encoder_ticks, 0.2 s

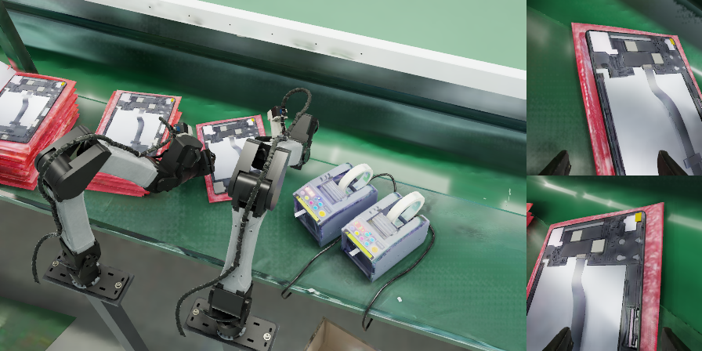R joints -2 124 80 -12 -44 -17, 498 -93 48, 43 68 -60, 59 -71 -39, 65. L joints -28 100 41 18 -21 -44, 396 50 52, 79 -1 -61, 27 -90 36, 65. Camera -379 -421 1203, 55 21 -81, 33 -94 -1
2023,3464,2957,1914,1543,1855,65,1732,3181,2511,2247,1805,1543,65

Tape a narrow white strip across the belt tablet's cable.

2013,3461,2962,1928,1538,1854,66,1736,3175,2506,2267,1798,1549,66
